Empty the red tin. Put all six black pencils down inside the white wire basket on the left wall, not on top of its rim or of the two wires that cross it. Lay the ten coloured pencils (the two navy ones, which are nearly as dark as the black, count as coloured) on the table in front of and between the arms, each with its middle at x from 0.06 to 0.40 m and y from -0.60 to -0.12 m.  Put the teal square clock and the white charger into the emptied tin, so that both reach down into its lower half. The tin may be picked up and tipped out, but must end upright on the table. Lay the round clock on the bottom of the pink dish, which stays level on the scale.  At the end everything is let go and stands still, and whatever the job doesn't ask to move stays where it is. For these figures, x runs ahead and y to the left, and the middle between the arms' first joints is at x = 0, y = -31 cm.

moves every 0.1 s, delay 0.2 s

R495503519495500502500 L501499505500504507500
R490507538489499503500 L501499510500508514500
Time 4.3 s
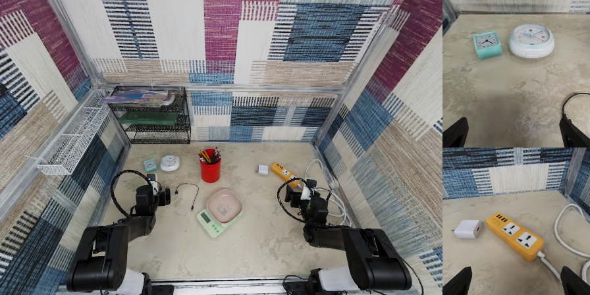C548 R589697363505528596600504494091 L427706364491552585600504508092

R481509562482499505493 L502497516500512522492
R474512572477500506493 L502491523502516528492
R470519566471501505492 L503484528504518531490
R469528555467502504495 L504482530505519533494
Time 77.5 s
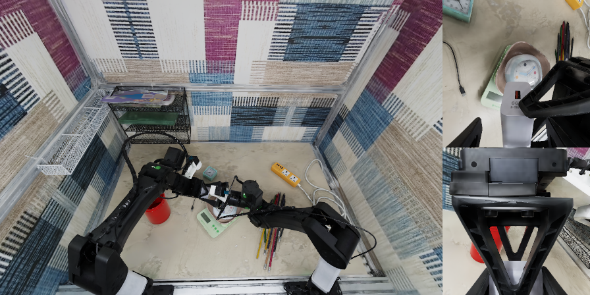C548 R480671341403503523520464591050 L481673342553582520582456464061

L501503498500500501488
L501502498500500501488
L500499499500500501488
L499499500500500500488
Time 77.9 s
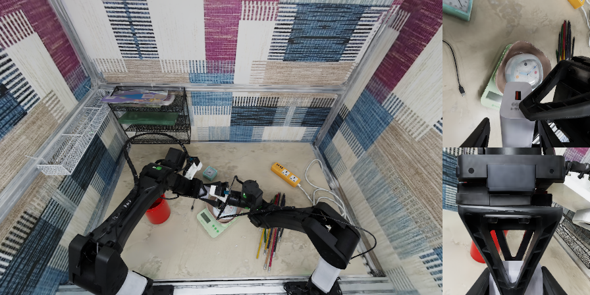C548 R480671341403503523520464591050 L481674341552583520583456465043

L499498500500500500488
L500498500500500500488
L499499500500500500488
L499499500500500500488
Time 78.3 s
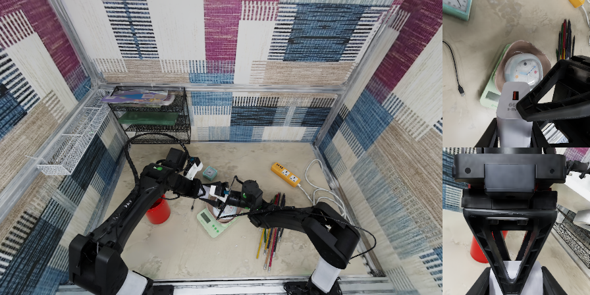C548 R480671341403503523520464591050 L482674341552583520582456464028

L499499500500500500494
L499499500500500500494
L499499500500500500494
L499499500500500500504
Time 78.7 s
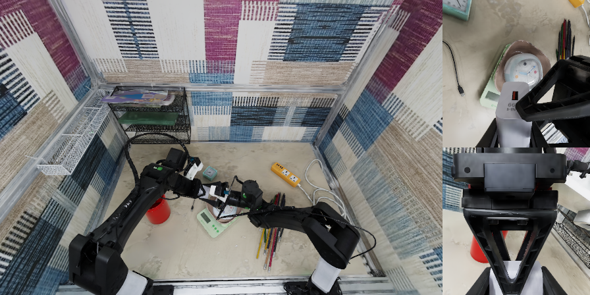C548 R480671341403503523520464591050 L482674341552583519582456464028

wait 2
R500499500500500500517
R500499499500500500517
R500499500500500500515
hold
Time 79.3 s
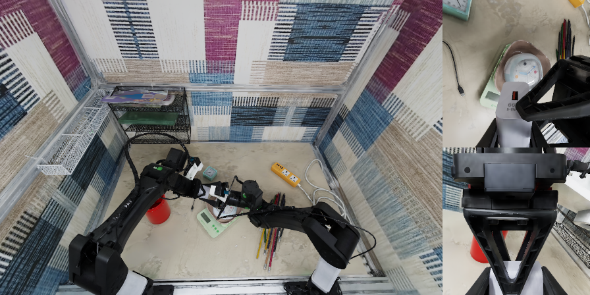C548 R480671341403503523520464591065 L481675341552583519583456465028

L501498501
L501498501
R514502503498502498500 L490486498501499501500
R528505506496503497500 L478474496501498502500
R519514529490507492500 L454476496499492509500
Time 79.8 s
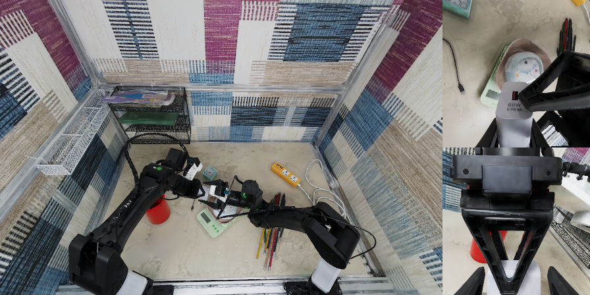C548 R480671341403503523520464591065 L481674340552583519583456465028

R505524551484511487500 L436485495498487517500
R490536565478513482506 L425497491495484523500
R487551571473515478506 L421502489494483525500
R497568567469517475506 L425502490494484525500
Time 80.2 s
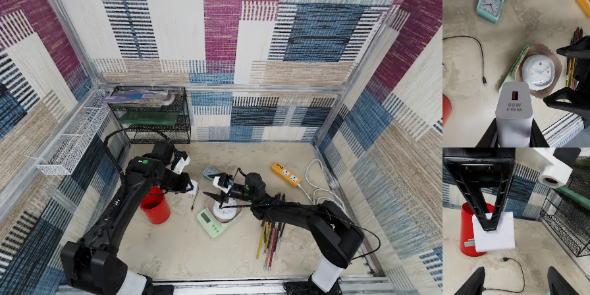C548 R482669354405510531526468591067 L464668343539589524591466477028

R507576564467519473500 L430501491495485524500
R516577556467519472500 L442500492495488521500
R521575549467519472500 L450501494496490518500
R527572537469517473505 L462503495496493514500
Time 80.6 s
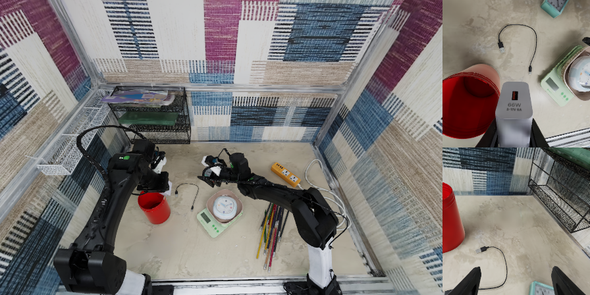C548 R479682377416536540536482591073 L442668342514596525599487496028

R532570528470516473505 L471504496496495511500
R535566515472514476500 L483504497496497507500
R534560508475513478500 L491503498497499505500
R530551500479510482500 L495502498498500503500
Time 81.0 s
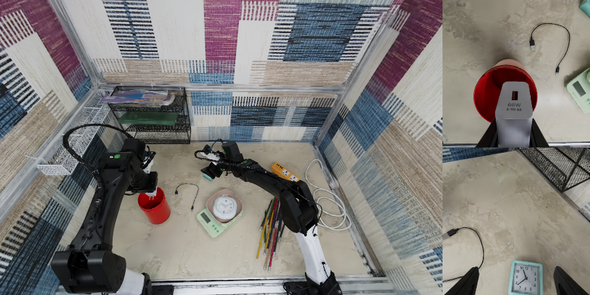C548 R484694391433561542547493588077 L432668341502597524600497503028

R525542498483508486500 L497502497
R519532495487505490500 L498502498
R515525495490504493500 L498502498
R511521496493503495500 L498502498
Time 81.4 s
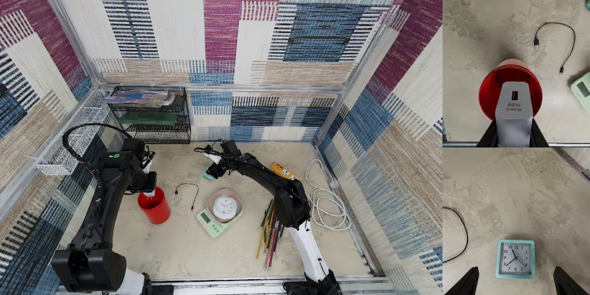C548 R489702392444574537553498585077 L432668341500597523600499503028

R509519498494502496500 L499502499
R507517498495502497500
R507517499495502498500
R506515499496502498500
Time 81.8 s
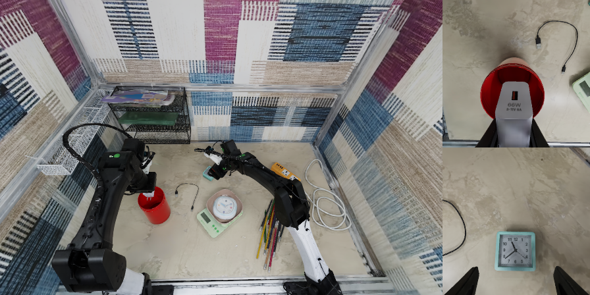C548 R490703391446577536554498584077 L431669341499597522600500503028

R505512499497501498500
R503507498
R500503498
R499501499
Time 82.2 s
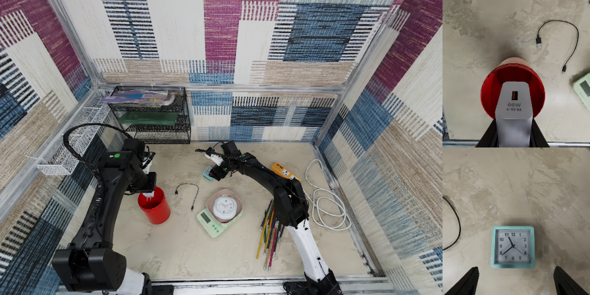C548 R492707391448579534555500584077 L431669341499597522600500503028

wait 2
R492510503500501501500 L498514500495499500500
R485521507500502501500 L496527500491498500500
R484527510 L496539499486498499500
R484526509 L496544498483498499500
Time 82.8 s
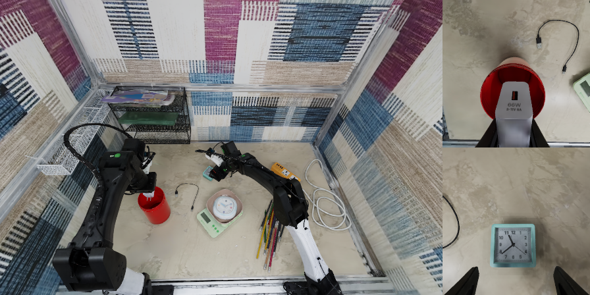C548 R492712392450580533556501583077 L431673341499599517600500503028

R485515506 L498543500486499499500
R484504507504500503500 L499541500490499500500
R486495506505500503500 L500539498494499500500
R488495504504499502500 L500538500496499500500
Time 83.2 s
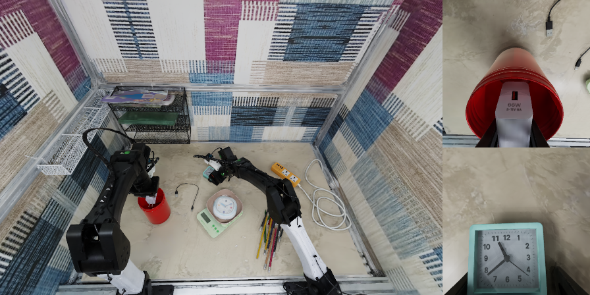C548 R490721393451581533558502582077 L430686340500600501600500504028

R491495502503499502500 L500534502
R491495502503499502500 L500530503
R491495501503499502494 L500524503
R492495501502499502494 L500520503
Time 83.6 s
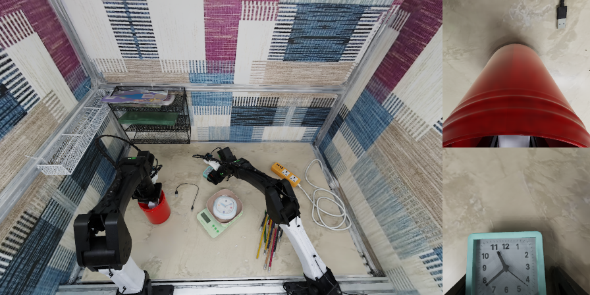C548 R489721394451580534558501582076 L430696340500600498600500504028

R492496501502499502489 L500514502
R495497501501499501489 L500509501
R497497501501500501489 L500506500
R499497501501500501489 L500506499
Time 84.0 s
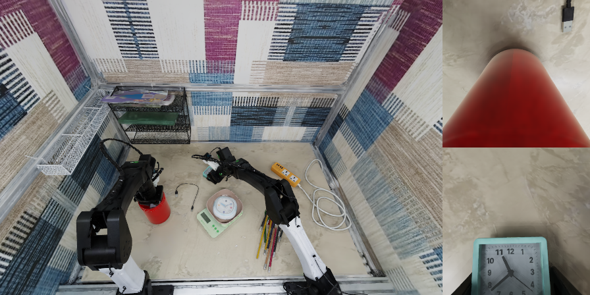C548 R488720394449579534557501582062 L430699340500600499600500504028

R500498500500500500489 L500506499499499500514
R500498500500500500489 L500506499499499500506
R501498500500500500494 L500506499499500500505
R500498500500500500494 L500508499
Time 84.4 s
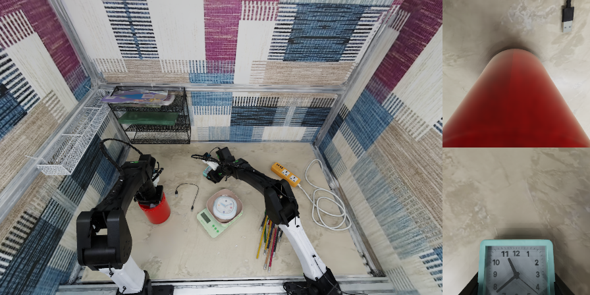C548 R487720394449579535557501582059 L430698340500600499600500505031

R501498500500500500494 L500508499
R501498500500500500504 L500508499
R501479499 L500508499
R500460498501499501500 L500507499
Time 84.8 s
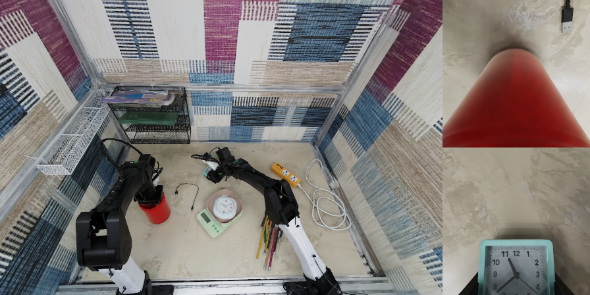C548 R487720394449579534557501582059 L430698340500600499600500505031

R498445482505492507500 L500490499500500500500
R496437465509484513500 L500472500501500500500
R495436448512477519500 L500452500504500500500
R486430447518472526500 L500438498506500500500
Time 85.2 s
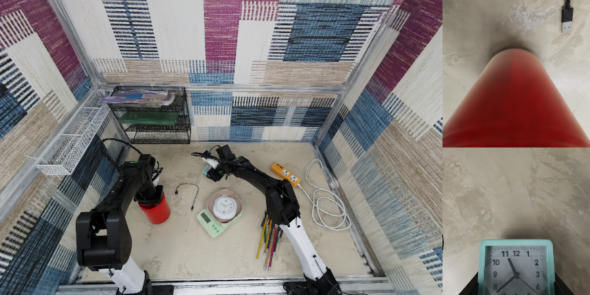C548 R489713387445578530552503585059 L430695342500600501600500505034

R481431449522470530500 L512436492511500494500
R479435447523469531500 L524437485515501488500
R480437444523468530500 L542451483513501478511
R482436441523467530500 L557465486511503469511
